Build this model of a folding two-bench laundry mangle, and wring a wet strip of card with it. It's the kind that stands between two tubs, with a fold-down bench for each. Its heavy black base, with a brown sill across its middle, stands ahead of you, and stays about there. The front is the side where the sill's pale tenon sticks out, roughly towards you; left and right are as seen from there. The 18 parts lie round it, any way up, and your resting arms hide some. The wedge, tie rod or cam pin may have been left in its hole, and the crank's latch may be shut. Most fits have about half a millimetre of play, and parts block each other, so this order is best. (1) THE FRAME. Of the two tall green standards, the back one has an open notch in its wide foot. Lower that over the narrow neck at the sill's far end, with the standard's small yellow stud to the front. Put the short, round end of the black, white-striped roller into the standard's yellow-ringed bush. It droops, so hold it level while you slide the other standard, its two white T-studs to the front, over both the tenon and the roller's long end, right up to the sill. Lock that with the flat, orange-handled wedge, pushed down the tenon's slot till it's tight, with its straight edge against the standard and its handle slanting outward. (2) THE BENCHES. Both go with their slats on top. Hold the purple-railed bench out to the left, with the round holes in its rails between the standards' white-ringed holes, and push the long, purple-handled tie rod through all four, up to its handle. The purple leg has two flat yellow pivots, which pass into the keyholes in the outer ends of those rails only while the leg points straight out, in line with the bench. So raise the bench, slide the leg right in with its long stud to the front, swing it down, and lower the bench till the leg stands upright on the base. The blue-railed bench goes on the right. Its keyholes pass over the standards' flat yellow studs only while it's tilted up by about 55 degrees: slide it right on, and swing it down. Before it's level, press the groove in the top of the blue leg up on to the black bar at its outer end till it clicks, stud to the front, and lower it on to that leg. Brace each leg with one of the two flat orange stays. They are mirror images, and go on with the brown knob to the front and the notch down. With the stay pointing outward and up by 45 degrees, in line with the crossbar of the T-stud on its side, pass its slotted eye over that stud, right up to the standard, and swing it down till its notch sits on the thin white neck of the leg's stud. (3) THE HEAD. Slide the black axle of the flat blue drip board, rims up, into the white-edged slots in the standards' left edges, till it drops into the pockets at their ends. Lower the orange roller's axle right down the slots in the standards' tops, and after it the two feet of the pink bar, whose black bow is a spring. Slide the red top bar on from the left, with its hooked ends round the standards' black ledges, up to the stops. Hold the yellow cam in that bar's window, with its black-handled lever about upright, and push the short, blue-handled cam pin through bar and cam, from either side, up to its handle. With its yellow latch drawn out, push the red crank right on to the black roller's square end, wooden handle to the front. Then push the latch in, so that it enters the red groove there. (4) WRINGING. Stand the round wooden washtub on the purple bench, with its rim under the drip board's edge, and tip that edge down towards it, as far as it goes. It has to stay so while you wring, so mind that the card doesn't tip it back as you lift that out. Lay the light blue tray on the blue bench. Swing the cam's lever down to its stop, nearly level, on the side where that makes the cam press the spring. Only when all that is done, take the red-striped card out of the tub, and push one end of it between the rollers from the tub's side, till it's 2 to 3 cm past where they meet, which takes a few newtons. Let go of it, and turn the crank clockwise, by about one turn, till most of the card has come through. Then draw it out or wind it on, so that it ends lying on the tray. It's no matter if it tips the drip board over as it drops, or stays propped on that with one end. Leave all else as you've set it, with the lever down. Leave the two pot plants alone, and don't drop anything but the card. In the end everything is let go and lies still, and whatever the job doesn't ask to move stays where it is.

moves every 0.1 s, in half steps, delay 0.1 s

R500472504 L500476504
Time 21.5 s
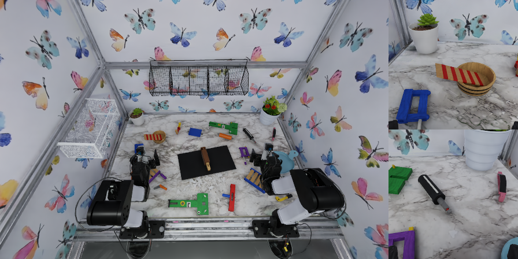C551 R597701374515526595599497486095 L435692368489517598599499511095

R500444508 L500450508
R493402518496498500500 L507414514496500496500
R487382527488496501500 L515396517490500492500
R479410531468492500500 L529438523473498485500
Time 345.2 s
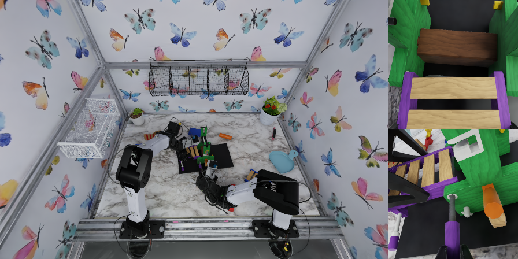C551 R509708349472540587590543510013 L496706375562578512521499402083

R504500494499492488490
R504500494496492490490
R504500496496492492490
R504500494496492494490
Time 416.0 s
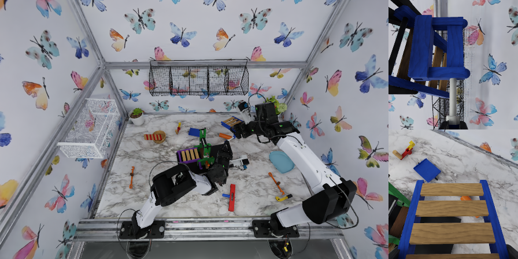C551 R554655381461566564586502550083 L542666366527481594499598520010

L506486498
L506484494
L504480492498498504490
L502476492496498508490
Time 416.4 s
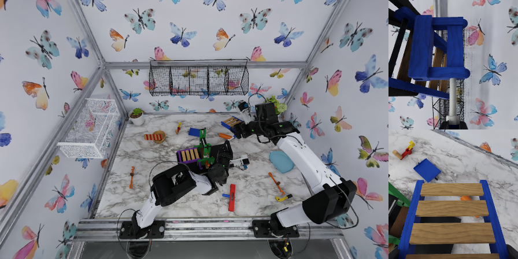C551 R554655381461566564586502550083 L542667367527481594498598520010

L498470490494496508490
L492462490494496508490
L491464488494496508490
L493470488492496510490
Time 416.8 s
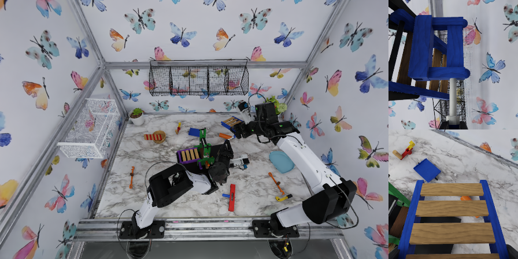C551 R554655381461566564586502550083 L542665367527485595492598517010

L495478488494496506490
L495482488
L496486490
L496486492
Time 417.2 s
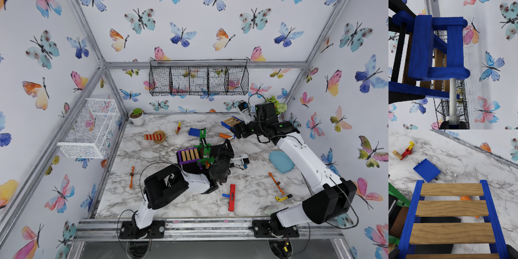C551 R554655381461566564586502550083 L542664366528489595488598515010

L496484492
L496482492
L496482492
L496484494
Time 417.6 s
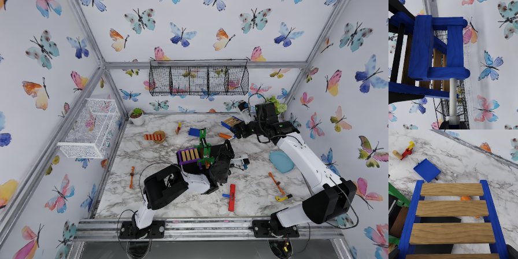C551 R554655381461566564586502550083 L542663365527490596487598514010

L496490498
L498496500
hold
hold
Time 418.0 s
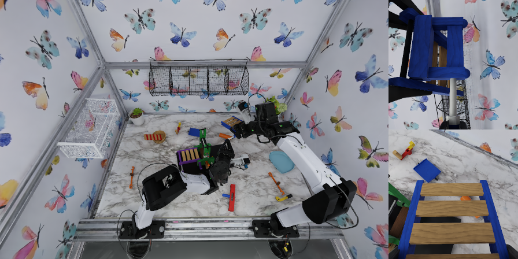C551 R554655381461566564586502550083 L542662365526489596489598514010

hold
L500486498502502494490
L502474496506502490490
L502462494507502488490
L502450492507504484490
L500446494507504486490
L500446496507502488490
L502452496507504488490
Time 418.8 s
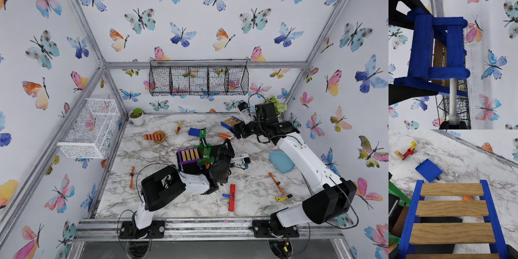C551 R553655380460566563586503551083 L541660364526489596490598514010

L504454496507504486490
L504462496506504490490
L504468498504502492490
L504474498504502494490
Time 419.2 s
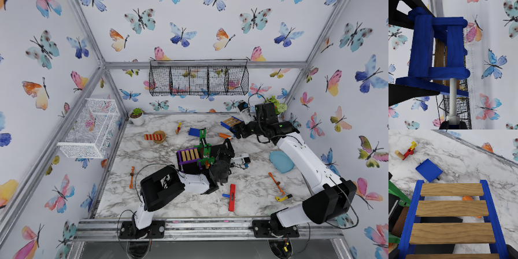C551 R553655380460566563586503551083 L541660364526489596489598514010

L504480500502502496490
L504484500
L504484500
L504484500
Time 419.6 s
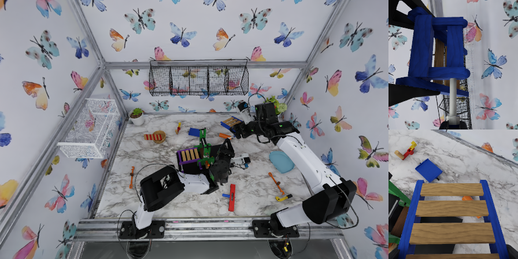C551 R553655381460566563586503551083 L541660364526489596489598514010

L502484500
L504484500
L504484500
L502484500
L502486500
L502486498
L502486498
L502486498
L502486500
L502488498
L502488498
L502488498
L500488498
L500488498
L500488498
L500488498
L500488498
L500490498
L500490498
L500490498
L500490498
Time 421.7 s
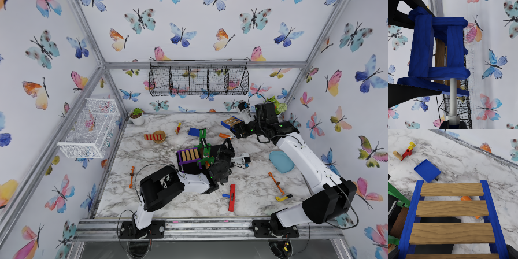C551 R554655381461566564586502550083 L542659365527489596490598514010

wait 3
R500510498496500498490 L500492498502500496490
R502518496494500498490 L500482496504502492490
R504528492490500496490 L500472496507502488490
R504536490486500495490 L500462494507504484490
R505544486482500493490 L500454492509504480490
R507552484480500493490 L500446492511506476490
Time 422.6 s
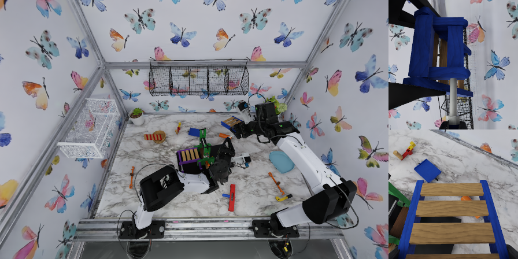C551 R554655381461566564586502551083 L542658365527488596490598515010

R507552484480500493490 L500446492511506476490
R505552484480500493490 L500446492511506476490
R505552484480500493490 L500446492511506476490
R505552484480500493490 L500446492511506476490
R505542488484500495490 L500458494509504480490
R502534490486500495490 L500466494507504484490
R502528492488500495490 L500474496505502486490
R502526492490500498490 L500478496505502488490
R502520494492500498490 L500484498502502490490
R502516496494500498490 L500490498502500494490
R500510498496500500490 L500496500500500496490
R500508500 L500500500
R498508500
R498510498
R500510498
R500512498
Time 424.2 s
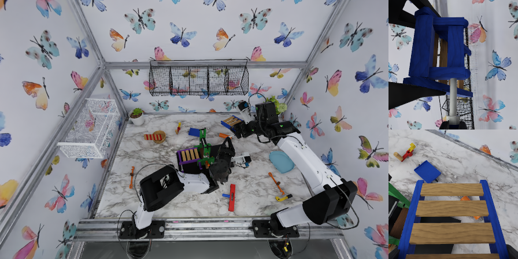C551 R554654381461565565586501551083 L542657365527487595491598516010

R500512498
R498512498
R500512498
R500512498
R500514498
R498514498
R498516498
R500516498
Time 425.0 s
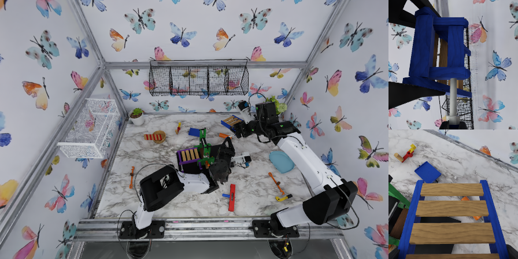C551 R553654381461565565586501551083 L542657365527487595492598516010

R500516498 L500502500500500502516
R500516498 L500502500502500502516
R498516498 L500508500500498506513
R500518498494500498490 L502522504497496518500
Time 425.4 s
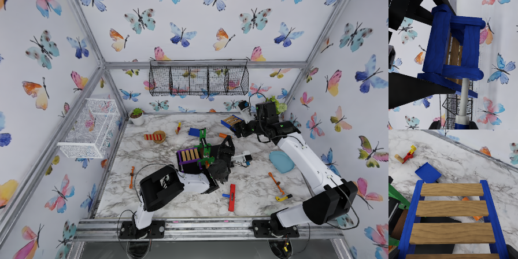C551 R553653381460565565586503551083 L541654364527483595500598518025

R498526496495486486490 L493526488497492520500
R494530496497474478490 L481526471497488518500
R490542498495466470490 L476548453490496510500
R488558497492462466490 L473572441482506503500
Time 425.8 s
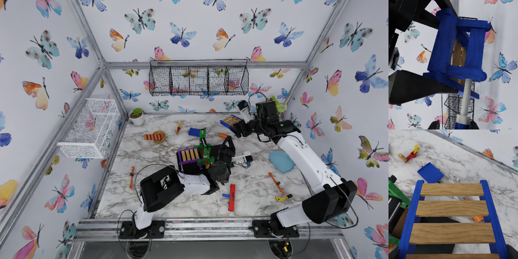C551 R552653381458565563583500556083 L541654362527482595500598519026

R494554502494468468490 L472572451480508501500
R498546508497470470490 L461582468476506497500
R498530506499470474490 L451606488470502503500
R496496508507478486490 L458640504467498522500
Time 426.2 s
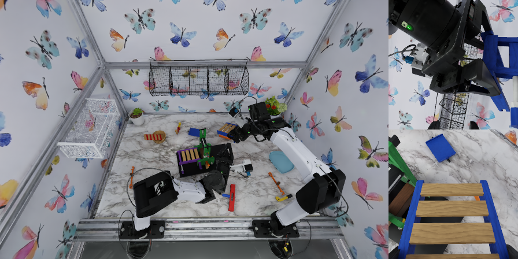C551 R550665380459577549572495569083 L539651351533479592519597515026

R496472508512486495490 L473646515470492539500
R494474508512484495490 L469658515468494541500
R494474510512486497490 L467650514470492543500
R493474512512490499490 L469646517472490547500
